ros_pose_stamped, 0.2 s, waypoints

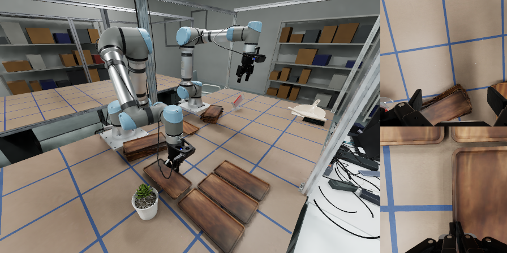R 531 -349 37, 0 0 -100, 0 -100 0, 6. L 505 267 354, -6 -4 -100, -12 -99 5, 87. Camera 958 -691 592, -61 62 -50, 72 70 0
right_pose: {position: {x: 0.5312, y: -0.3488, z: 0.0368}, orientation: {x: 1.000, y: 0.001, z: 0.001, w: 0.001}}
right_gripper: {position: 0.0059}
left_pose: {position: {x: 0.5047, y: 0.2671, z: 0.3540}, orientation: {x: 0.998, y: -0.058, z: -0.028, w: 0.021}}
left_gripper: {position: 0.0874}

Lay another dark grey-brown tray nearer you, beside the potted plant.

right_pose: {position: {x: 0.5300, y: -0.3489, z: 0.0271}, orientation: {x: 1.000, y: 0.000, z: 0.000, w: 0.001}}
right_gripper: {position: 0.0003}
left_pose: {position: {x: 0.5048, y: 0.2671, z: 0.3540}, orientation: {x: 0.998, y: -0.058, z: -0.028, w: 0.021}}
left_gripper: {position: 0.0875}
